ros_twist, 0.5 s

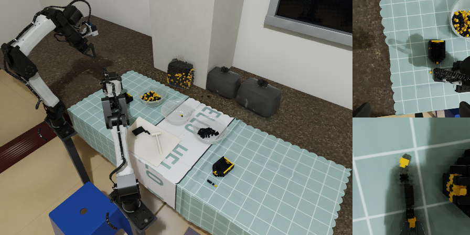R 281 209 15, 7 34 -94, 100 -5 5, 6. L 274 356 310, 46 -1 -89, 2 -100 2, 94. Camera -197 -759 921, 51 52 -69, 71 -70 0

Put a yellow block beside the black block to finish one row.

right_twist: {linear: {x: 0.000, y: -0.002, z: -0.001}, angular: {x: 0.00, y: -0.01, z: 0.00}}
right_gripper: {position: 0.001}
left_twist: {linear: {x: 0.000, y: 0.000, z: 0.000}, angular: {x: 0.00, y: 0.00, z: 0.00}}
left_gripper: {position: 0.094}
